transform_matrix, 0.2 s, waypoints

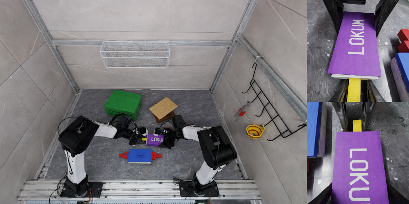R 268 -116 20, 9 66 -75, 99 -12 1, 70. L 274 -10 13, -6 -82 -57, -100 6 2, 30. Camera -138 -54 877, 65 -1 -76, -1 -100 1
right matrix: 0.080 0.993 0.089 0.268 0.746 -0.119 0.656 -0.116 0.661 0.013 -0.750 0.020; gripper: 0.070
left matrix: -0.017 -0.998 -0.062 0.274 -0.572 0.060 -0.818 -0.010 0.820 0.021 -0.572 0.013; gripper: 0.030

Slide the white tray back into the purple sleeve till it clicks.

right matrix: 0.086 0.993 0.081 0.265 0.760 -0.117 0.639 -0.119 0.644 0.007 -0.765 0.016; gripper: 0.059
left matrix: -0.052 -0.997 -0.063 0.276 -0.529 0.081 -0.845 -0.020 0.847 -0.011 -0.531 0.022
